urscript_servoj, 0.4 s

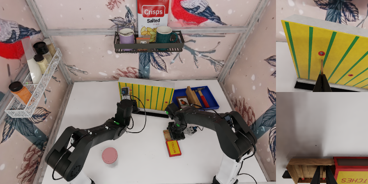R joints 30 106 63 -45 -4 112, 275 -135 19, -1 9 -100, -99 -12 0, 11. L joints -33 94 48 29 -25 -16, 429 105 193, 96 -13 -27, -9 -98 15, 4. Camera -121 64 888, 65 0 -76, -2 -100 -1
servoj([0.5159, 1.8525, 1.1015, -0.7841, -0.0678, 1.9607]) # right
rq_move(225) # right
servoj([-0.5803, 1.6339, 0.8295, 0.5132, -0.4278, -0.2799]) # left
rq_move(245) # left

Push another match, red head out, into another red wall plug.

servoj([0.5158, 1.8525, 1.1015, -0.7841, -0.0678, 1.9590]) # right
rq_move(226) # right
servoj([-0.5821, 1.6234, 0.8292, 0.5362, -0.4287, -0.2813]) # left
rq_move(255) # left
